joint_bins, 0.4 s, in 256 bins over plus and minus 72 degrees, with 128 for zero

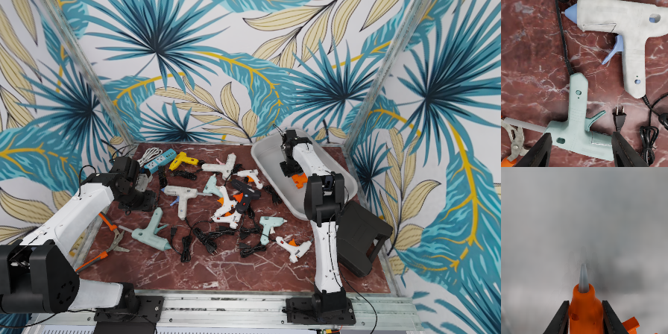R joints 8 139 123 -62 13 -11, 519 -268 52, 22 -18 -96, 28 -93 24, 30. L joints 1 83 64 -56 2 2, 304 303 128, 25 -2 -97, -2 -100 2, 53. Camera -65 -66 832, 62 -1 -78, 1 -100 1

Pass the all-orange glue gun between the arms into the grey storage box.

128 127 122 133 128 128 0 128 128 128 128 128 128 148
